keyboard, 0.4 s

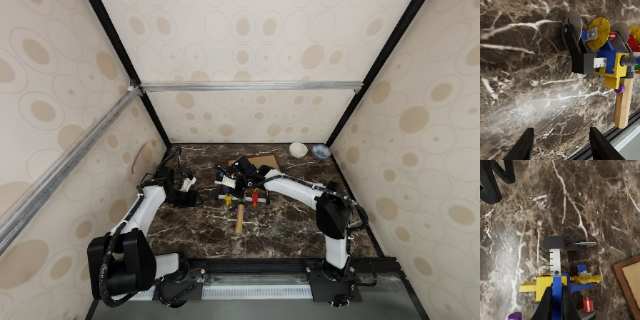R -55 669 359, -61 79 11, 15 -2 99, 7. L -198 678 304, 49 85 19, 87 -47 -12, 56. Camera 799, 0 77 63, 100 0 0

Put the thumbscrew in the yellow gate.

R> d1 f4 s1 x7 L> x1
